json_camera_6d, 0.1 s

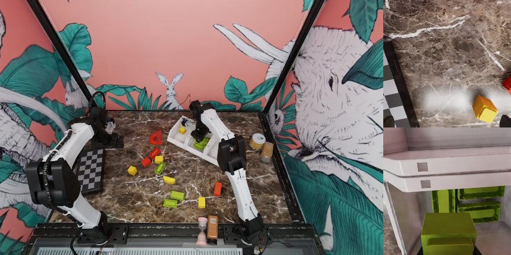R 45 64 974, -3 58 81, 55 -67 50, 31. L -391 93 868, -2 44 90, 100 -1 3, 91. Camera 887, 1 -63 -77
{"right": {"position": [0.045, 0.064, 0.974], "rotation": [-0.833, -0.460, 0.306, 0.552, -0.668, 0.499], "gripper": 0.031}, "left": {"position": [-0.391, 0.093, 0.868], "rotation": [-0.023, -0.896, 0.444, 1.000, -0.012, 0.026], "gripper": 0.091}}

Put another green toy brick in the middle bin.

{"right": {"position": [0.047, 0.060, 0.984], "rotation": [-0.849, -0.448, 0.282, 0.528, -0.684, 0.503], "gripper": 0.000}, "left": {"position": [-0.391, 0.094, 0.868], "rotation": [-0.022, -0.896, 0.444, 1.000, -0.012, 0.026], "gripper": 0.091}}
